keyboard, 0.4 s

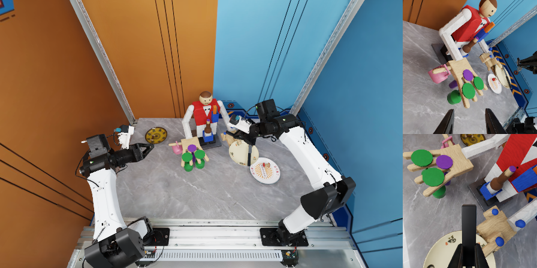R 157 588 483, -59 73 35, 31 -20 93, 13. L -224 566 405, 66 37 66, 70 -63 -35, 36. Camera 885, -1 77 64, 100 1 0

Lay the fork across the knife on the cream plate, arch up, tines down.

R> d19 f22 w5 k9 e5 l11 x13 L> a25 f11 s10 i12 j10
